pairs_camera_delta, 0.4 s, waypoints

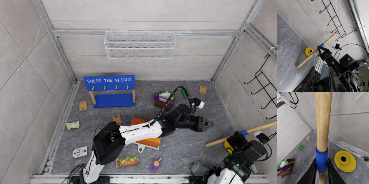R 517 222 756, 48 -38 79, 64 77 -1, 22. L 333 153 699, 97 11 21, 22 -5 -98, 31. Camera 891, 1 -64 -77

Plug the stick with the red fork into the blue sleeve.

R: position x=-1 y=-6 z=-9 rotation rx=+0.5 ry=+0.8 rz=+0.0 grip=-22 | L: position x=+0 y=+0 z=+0 rotation rx=-0.2 ry=+0.0 rz=+0.1
